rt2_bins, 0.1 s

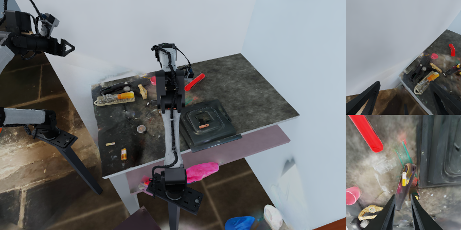R 426 -107 92, 12 -12 -99, -73 -68 0, 30. L 277 350 313, 84 -2 -54, -1 -100 2, 94. Camera -246 -417 806, 58 27 -77, 42 -91 0

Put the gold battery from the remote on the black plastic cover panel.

0 129 126 118 128 128 125 175 128 128 128 128 128 128 0
